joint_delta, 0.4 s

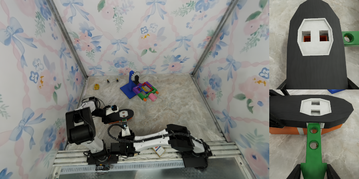R joints 90 131 96 -43 54 74, 138 158 68, 80 12 -59, 15 -99 0, 37. L joints 14 92 47 -49 43 97, 252 246 67, 10 -69 -72, -99 -14 0, 74. Camera -123 113 859, 62 -3 -78, -5 -100 1

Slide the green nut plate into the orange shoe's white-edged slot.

R492498500503508501496 L500500500499500500459
